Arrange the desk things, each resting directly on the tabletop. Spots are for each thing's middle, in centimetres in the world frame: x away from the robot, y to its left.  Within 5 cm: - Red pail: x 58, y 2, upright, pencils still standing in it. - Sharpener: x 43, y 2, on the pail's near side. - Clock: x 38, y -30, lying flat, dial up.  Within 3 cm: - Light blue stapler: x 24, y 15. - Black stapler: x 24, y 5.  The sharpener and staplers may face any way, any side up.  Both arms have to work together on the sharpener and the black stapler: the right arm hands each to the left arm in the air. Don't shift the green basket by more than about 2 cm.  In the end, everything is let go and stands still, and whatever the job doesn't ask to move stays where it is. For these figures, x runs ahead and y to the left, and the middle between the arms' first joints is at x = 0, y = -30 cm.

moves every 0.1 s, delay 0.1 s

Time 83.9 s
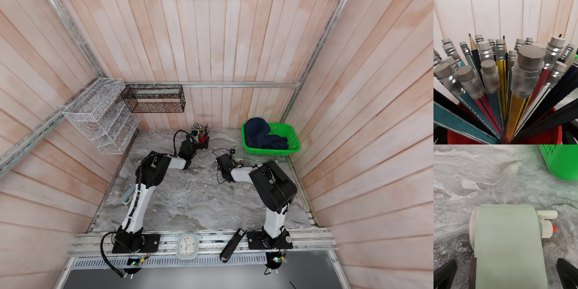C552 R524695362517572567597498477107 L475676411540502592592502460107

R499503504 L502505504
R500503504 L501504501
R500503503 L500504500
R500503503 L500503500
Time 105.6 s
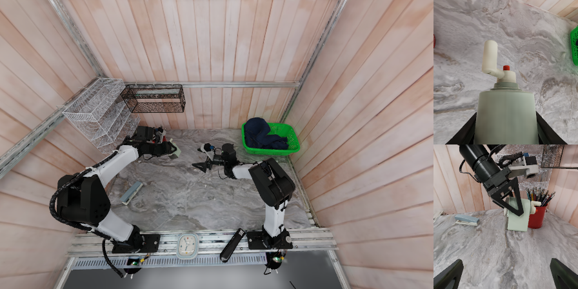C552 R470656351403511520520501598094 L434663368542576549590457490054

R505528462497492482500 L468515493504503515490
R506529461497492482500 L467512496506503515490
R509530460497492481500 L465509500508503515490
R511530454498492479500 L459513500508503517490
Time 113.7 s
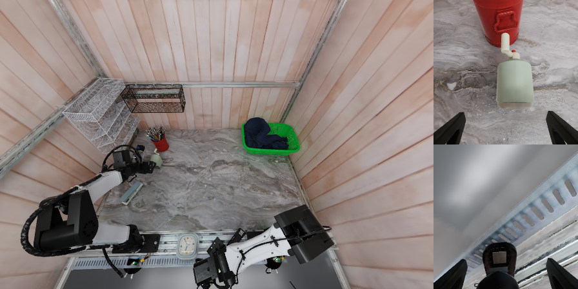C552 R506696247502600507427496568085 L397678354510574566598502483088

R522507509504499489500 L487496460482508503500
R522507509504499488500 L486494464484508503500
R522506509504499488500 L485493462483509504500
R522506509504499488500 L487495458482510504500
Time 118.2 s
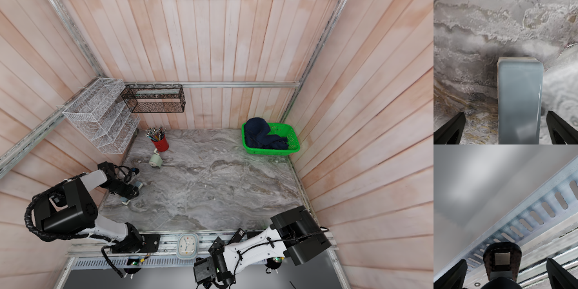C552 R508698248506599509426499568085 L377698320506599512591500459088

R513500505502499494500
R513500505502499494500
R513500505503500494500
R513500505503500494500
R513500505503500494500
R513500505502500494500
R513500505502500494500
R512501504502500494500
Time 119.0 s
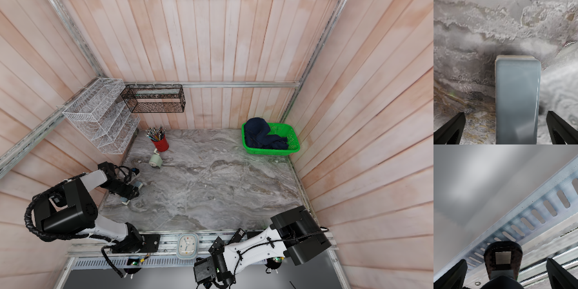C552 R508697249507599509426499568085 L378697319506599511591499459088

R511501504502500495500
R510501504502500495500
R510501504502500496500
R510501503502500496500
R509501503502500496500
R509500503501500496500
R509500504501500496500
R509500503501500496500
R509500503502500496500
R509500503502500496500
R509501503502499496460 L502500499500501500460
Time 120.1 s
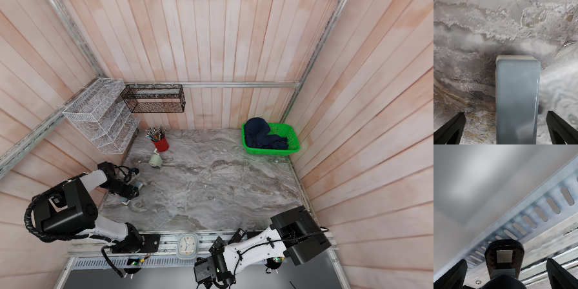C552 R509698249508599509426499568085 L378697319506599512591499459088

R510501503502499496460 L505500498500503500460
R509501503502500496460 L505500498500503500460
R509501504502500496460 L504501496499502499460
R509501504502500496460 L503503495499501499460
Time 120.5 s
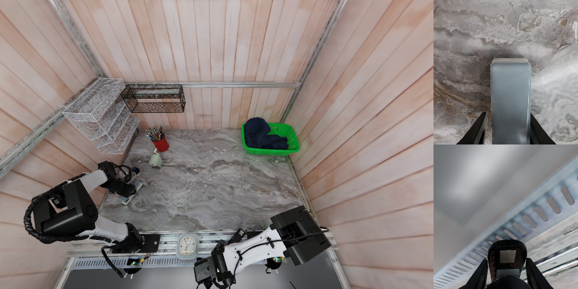C552 R509698249508599509426499568040 L378696320506599513591500458035

R509501504502500496460 L503504495499501499469
R509501503502500496460 L502504496499501499469
R509501504502500496490 L502504496499501499469
R509492503502500496490 L502496496
R509483504502500497490 L502489496
R507463504502499497490 L501478496499498499490
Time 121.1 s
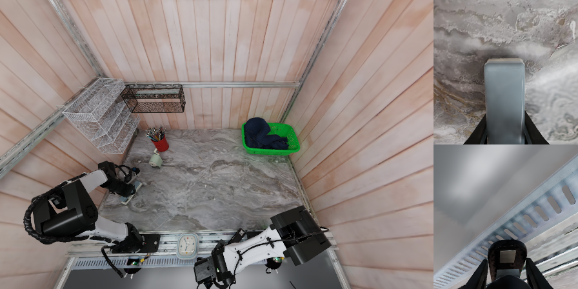C552 R509698249508599509426500568040 L378696320506599512591500458031

R502443503 L498469499500495500490
R495437506502497498490 L493473502501489500490
R497442512503494496490 L491483501500483500490
R505462514504494493490 L494494498499484499490
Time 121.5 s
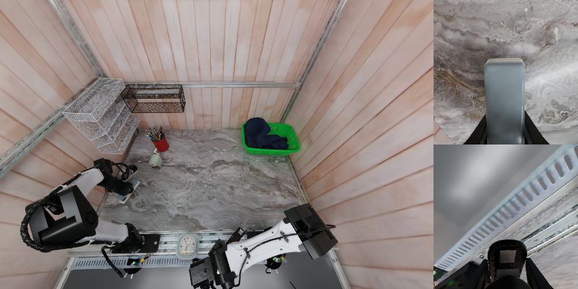C552 R505683248506599509426498567040 L379689319505599513593500462031

R501472522506490491490 L492499497499480499490
R492477527507486490490 L488500499500477500490
R479482532508482491490 L486500499500475501490
R473489533508479492490 L485501500501474501490
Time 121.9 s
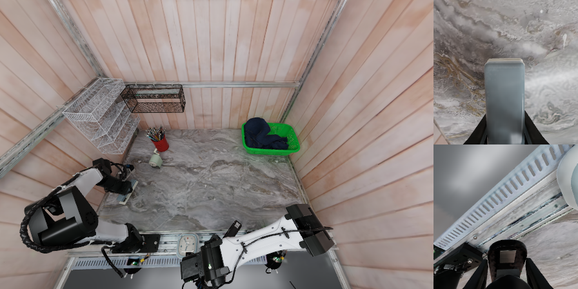C552 R501675253510599513421500561040 L378688318505599512598498479031

R479493529507479492490 L487501501501478501490
R478495530507478492490 L487502501501478501490
R475494531507478492490 L487502501501478502490
R476494530507479493490 L486503501501479502490
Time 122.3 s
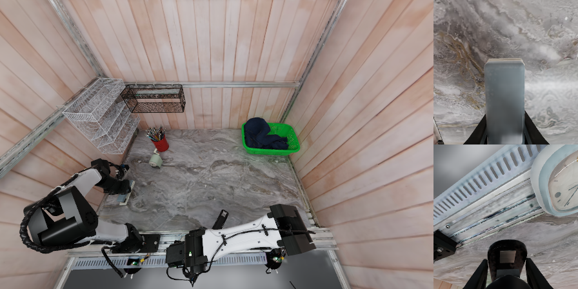C552 R492675262512597519412501547040 L376688318503599511600497500031

R475495531508479493490 L486503501501478502490
R474495531508478492490 L486504500501478502490
R474495530507479493490 L487505500501479501490
R473495532508479492490 L487511500501482501490
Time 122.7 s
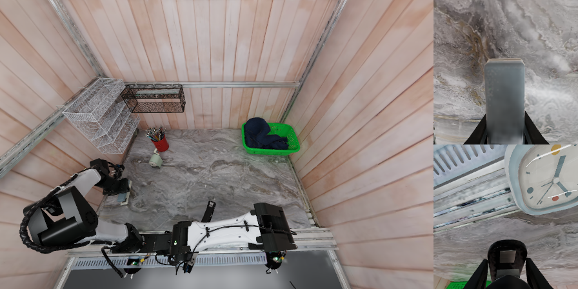C552 R482676270512596526405504531040 L374688318499599512598498519031

R474495532508479492490 L488516499500484501490
R474494530508480493490 L490520499500487501490
R478494528508481493490 L492521499500490501490
R482494525507483494490 L492518500500493501490
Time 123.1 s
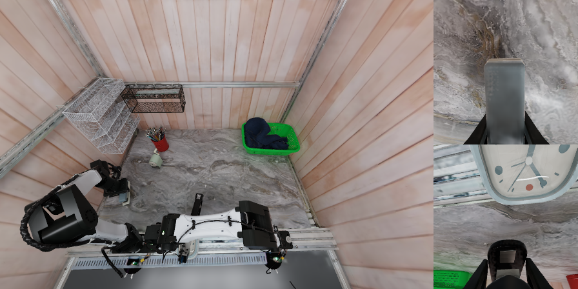C552 R473677278511594532401507515040 L373691318498599512595498532031

R485493522507485494490 L491516501501496502490
R487493520506488495490 L491514502501497502490
R489493517506490496490 L492513500500498502490
R492493515505492496490 L493512500
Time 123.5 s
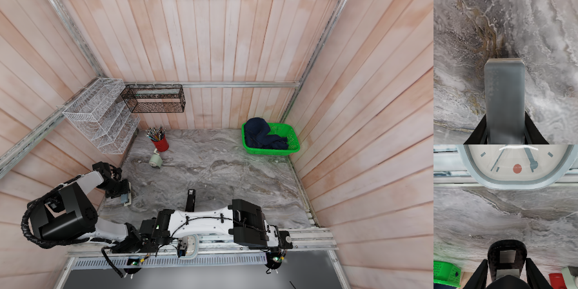C552 R467677282510593536401510502040 L372694318498599512594498535031

R496494512505494497490 L493510500
R496494512505495497490 L494508499
R496494512505495497490 L494507499
R494494514505495497490 L495507498
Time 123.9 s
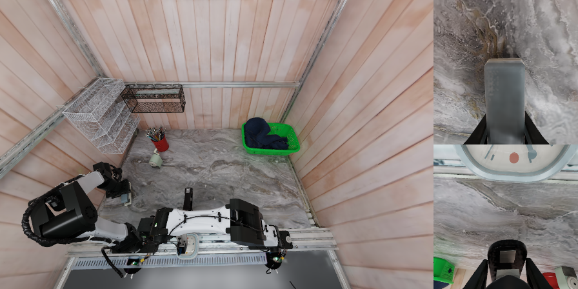C552 R465677284510592538401511497040 L372695318497599513594498535031

R493493514505495497490 L495507498
R496493512505496498490 L495507498
R499493510505496498490 L495507498
R501493508504497498490 L495507498
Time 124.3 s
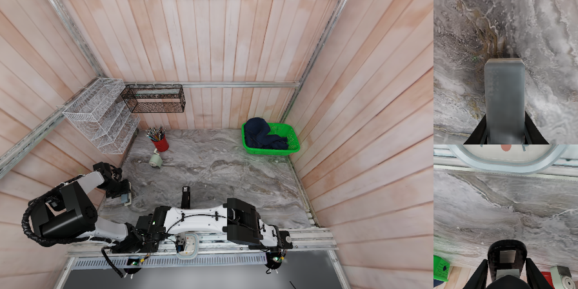C552 R463677286509592539401512494040 L372696318497599513594498535031

R501493508504498498490 L495506498
R501493508504499499490 L497504498
R501493508504499499490 L499504497
R501493508504499499490 L500504497
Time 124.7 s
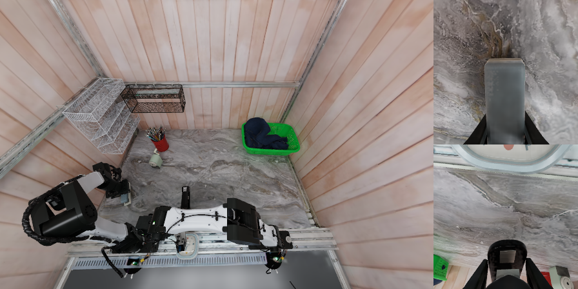C552 R463677286509592539401513493040 L371696319496599513593499536031

R501493508504499499490 L500504497
R501493507504499499490 L500504497
R501493507504499499490 L500504497
R501494507504499499490 L500504497
R501494506503499499490 L500503497
R501494505503499499490 L500503497
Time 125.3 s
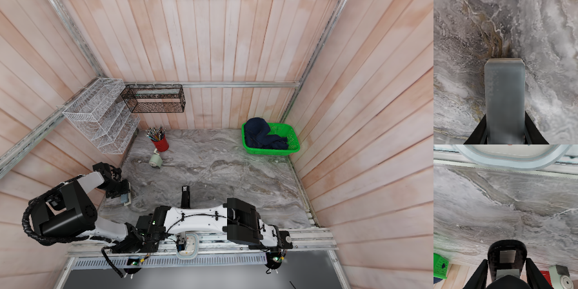C552 R463677286509591540401513493040 L371696319496599513593499536031

R501494505503500499490 L500503497
R501494505503500499490 L500503497
R501494505503500499490 L500503497
R501494505 L500503497
R501494505 L500503497
R501496504 L500503497
R502498503 L500503497
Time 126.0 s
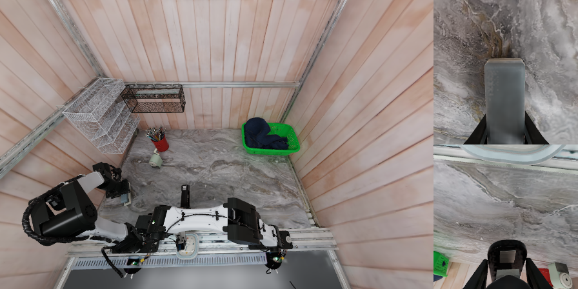C552 R463676287509591541401513493040 L371696319496599513593499536031

R502500501 L500503497
L500503497
L500503497
L500503497
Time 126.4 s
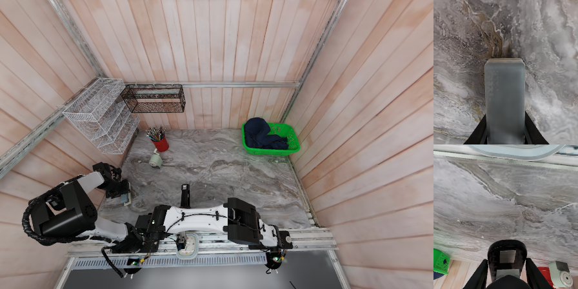C552 R463675288510590542401514493040 L371696319496599513593499536031

L500501497499499500540
L500498497499499500540
L500498497499499499540
L500494501501500500517
L501484502501501500512
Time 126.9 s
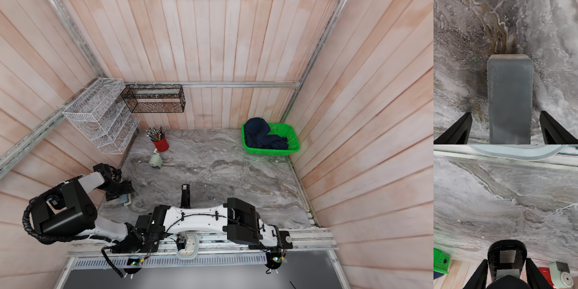C552 R463676288510590542401514493040 L370697317496599511593500537077

L501474503
L507455504
L511436506503502500500
L528432505504504500500
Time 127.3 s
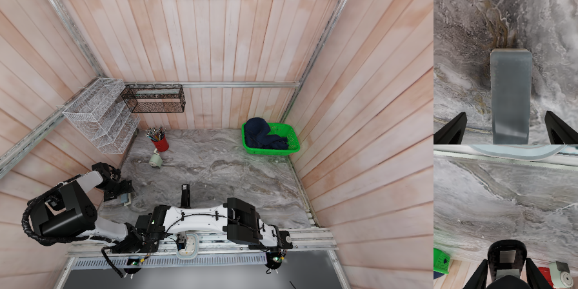C552 R463676288510590542401514493040 L370693317496599510593500538085

L546438500502506498500
L556454493499506496500
L553463490497504495500
L547466491498503496500
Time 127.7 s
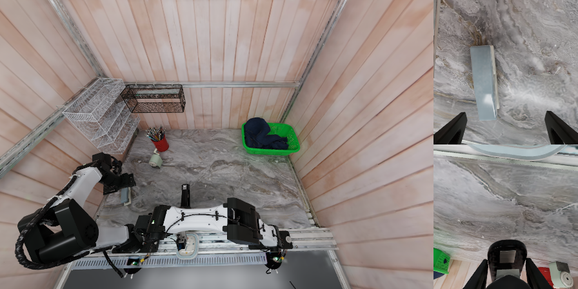C552 R463676288510590542401514493040 L382677319497599513595499531085

L533471494500501497500
L533470495501501498500
L536468496502501498500
L542465497502503498500
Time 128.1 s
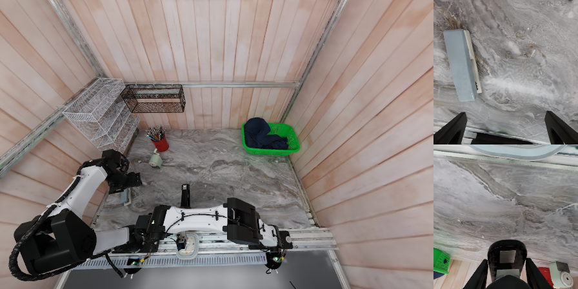C552 R463676288510590542401514493040 L393672317500600509596498528085

L533469497503502498500
L531470495502501498500
L534470494502501498500
L541466494502503497500
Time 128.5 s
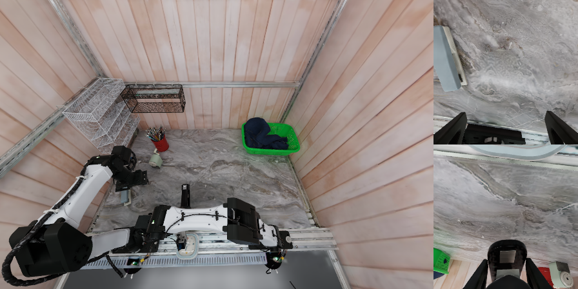C552 R463676288510590542401514493040 L404667317501600509597497524085

L533470495503502497500
L531470493502501497500
L534471491501501497500
L542468492502502497500
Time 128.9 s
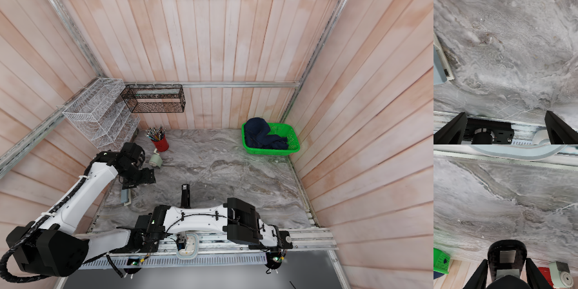C552 R463676288510590542401514493040 L414661317503600509598495520085

L532474493501501497500
L530478491500500498500
L533480490499501498500
L541477489500503498500
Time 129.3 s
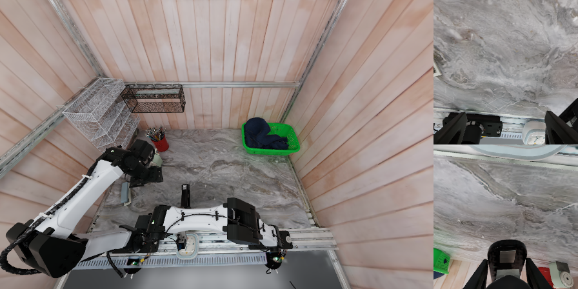C552 R463676288510590542401514493040 L426656316505599510598494516085

L531480491501502497500
L529482491501500498500
L532484489500501498500
L542483488500502497500
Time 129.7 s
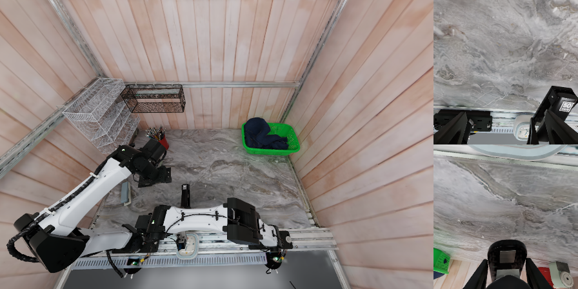C552 R463676288510590542401514493040 L437653314506599509599493512085

L531485490501502497500
L529490490501500497500
L532495490501501497500
L533496492501502497500
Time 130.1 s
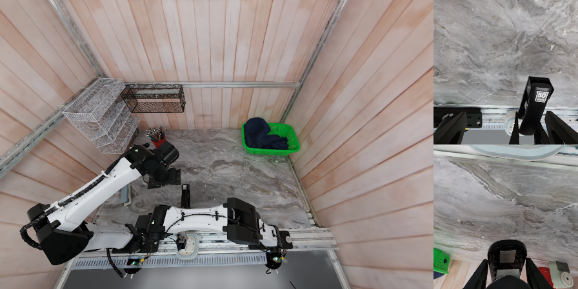C552 R463676288510590542401514493040 L448653311507599507599492509085

L534503495502502496500
L529507499503501495500
L524506499503501495500
L516511498502500497500
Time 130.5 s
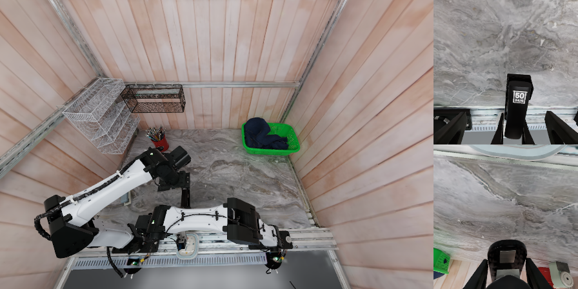C552 R463676288510590542401514493040 L457657310508599507599491506085

L511512499502500497500
L508512499
L507509500502501498500
L508505500502502498500
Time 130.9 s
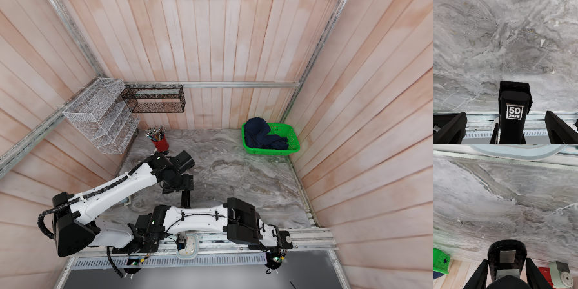C552 R463676288510590542401514493040 L459663310508599507599491507085

L507502500502502498500
L506502499502502498500
L505502498
L504503498
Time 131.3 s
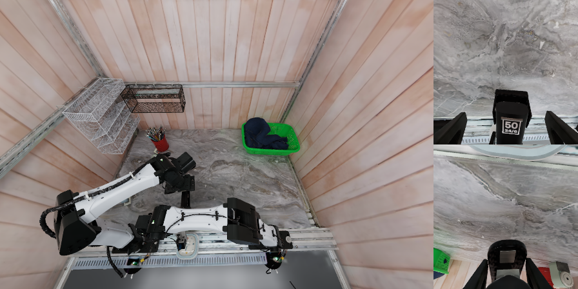C552 R463676288510590542401514493040 L460666311509599508599490507085

L504502498
L504499498
L504496498
L503495497
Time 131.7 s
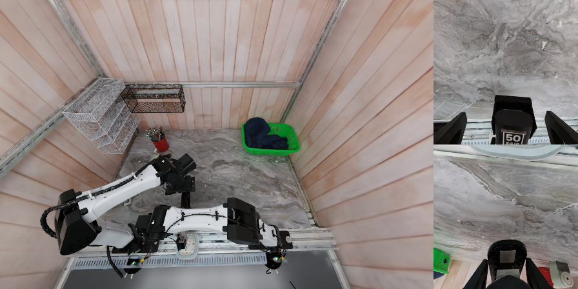C552 R463676288510590542401514493040 L460668311509599508599490507085

L502495496
L502495497
L501495497
L501495497
L501495497
L501495497
L501495497
L501495498
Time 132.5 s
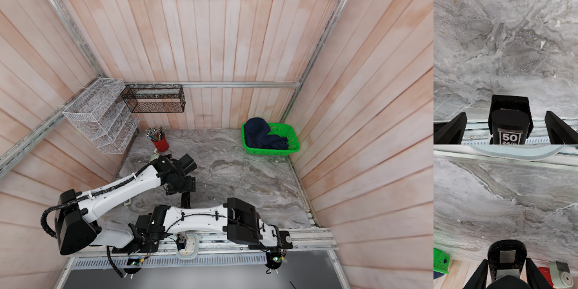C552 R463676288510590542401514493040 L461668311510599508599490506085

L500495499
L500495500
L500495500
L500495500
L501495500501500499460
L501496500501500499460
